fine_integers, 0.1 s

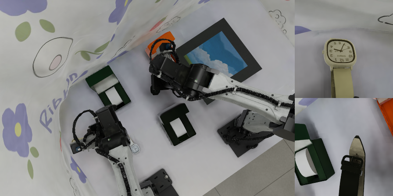R 327 -26 157, 39 25 -89, -40 -82 -41, 13. L 292 295 80, 32 63 -71, 94 -28 18, 14. Camera 210 83 977, 9 -6 -99, -56 -83 0
32737,-2646,15726,-26660,6816,-4611,1334,29194,29469,8033,-20613,-16695,-9974,1400

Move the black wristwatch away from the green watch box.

31942,-12438,14796,-27618,8370,-4207,884,28871,29030,7397,-23727,-14368,-10333,1002
